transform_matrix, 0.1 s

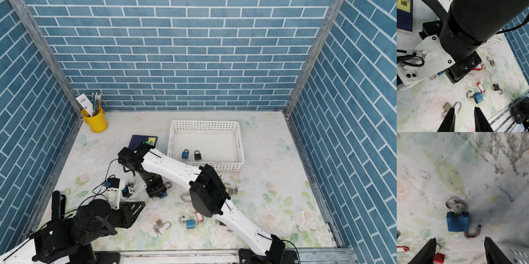R 258 96 57, 4 -11 -99, 92 39 -1, 63. L 148 133 161, 62 -58 -53, -25 -79 57, 24. Camera -130 -51 868, 64 -2 -77, -1 -100 1
right matrix: -0.388 0.921 0.037 0.258 0.914 0.390 -0.112 0.096 -0.118 -0.010 -0.993 0.057; gripper: 0.063
left matrix: 0.747 -0.247 0.618 0.148 0.218 -0.786 -0.578 0.133 0.628 0.566 -0.533 0.161; gripper: 0.024

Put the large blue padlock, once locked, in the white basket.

right matrix: -0.392 0.919 0.035 0.257 0.912 0.393 -0.116 0.095 -0.120 -0.013 -0.993 0.059
left matrix: 0.747 -0.246 0.618 0.148 0.218 -0.787 -0.578 0.133 0.628 0.566 -0.534 0.161; gripper: 0.025
